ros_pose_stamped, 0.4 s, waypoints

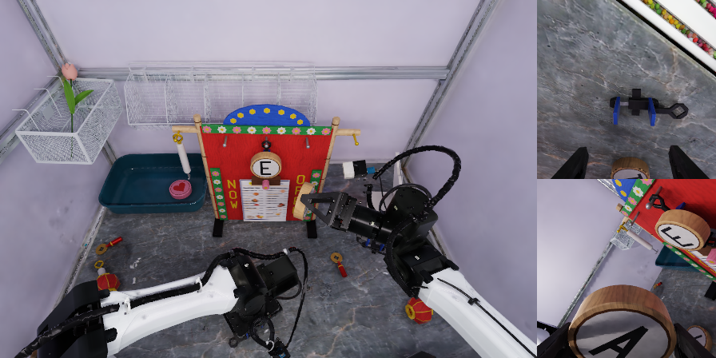R 294 -84 351, 45 89 0, 49 -25 -83, 77. L 138 30 96, 1 -6 -100, -54 84 -6, 68. Camera -57 18 817, 66 -4 -75, -3 -100 2
right_pose: {position: {x: 0.2941, y: -0.0842, z: 0.3508}, orientation: {x: -0.705, y: -0.043, z: -0.354, w: 0.612}}
right_gripper: {position: 0.0774}
left_pose: {position: {x: 0.1384, y: 0.0301, z: 0.0962}, orientation: {x: 0.280, y: -0.960, z: 0.030, w: 0.003}}
left_gripper: {position: 0.0681}

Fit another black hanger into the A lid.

right_pose: {position: {x: 0.2941, y: -0.0842, z: 0.3502}, orientation: {x: -0.706, y: -0.042, z: -0.353, w: 0.612}}
right_gripper: {position: 0.0639}
left_pose: {position: {x: 0.1356, y: 0.0420, z: 0.0922}, orientation: {x: 0.280, y: -0.960, z: 0.002, w: -0.002}}
left_gripper: {position: 0.0675}
